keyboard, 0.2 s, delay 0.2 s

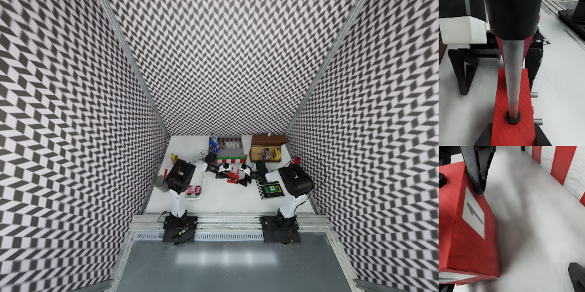R 147 873 419, -83 52 23, 33 11 94, 105. L 63 823 402, 89 42 -18, -20 0 -98, 34. Camera 896, -1 77 63, 100 1 0

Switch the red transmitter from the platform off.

R> a8 f1 w2 L> x34
